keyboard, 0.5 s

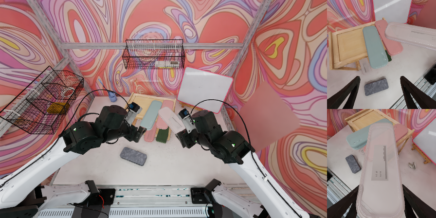R 91 508 275, -39 73 56, 82 0 57, 69. L -122 489 300, 43 68 60, 82 -1 -57, 84. Camera 795, 0 77 63, 100 0 0

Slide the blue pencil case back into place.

R> d6 f1 s3 i1 e8 x40 L> d13 f8 i1 q7 x5
